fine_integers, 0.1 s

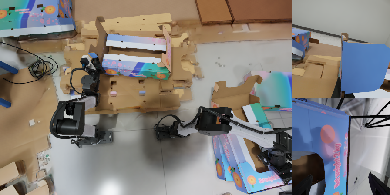R -248 -622 228, -63 -30 -72, -73 -8 68, 91. L 405 179 246, 98 -11 15, -14 -96 25, 3. Camera -151 -29 1017, 36 -6 -93, -8 -100 3
-24823,-62226,22759,18683,-15259,-4212,9131,40547,17850,24592,18797,1362,21649,306

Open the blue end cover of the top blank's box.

-26371,-62734,21667,18715,-15279,-4258,9180,40543,17876,24617,18793,1369,21660,0
